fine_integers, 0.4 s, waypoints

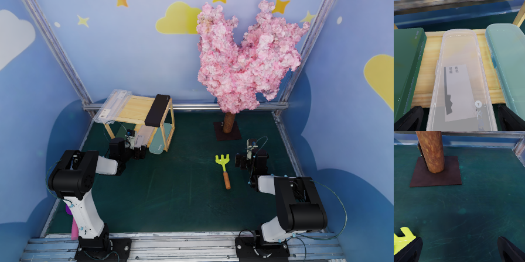R 380 -307 75, 84 -5 -54, -2 -100 5, 92. L 467 254 47, 84 -19 -50, -23 -97 -1, 91. Camera -127 -46 885, 63 -1 -77, -1 -100 1
38041,-30706,7531,27084,18,14833,9200,46671,25439,4694,26213,-3104,15065,9111

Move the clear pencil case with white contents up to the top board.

38051,-30705,7547,27080,18,14841,9200,46532,25558,4158,26403,-2970,14790,9198
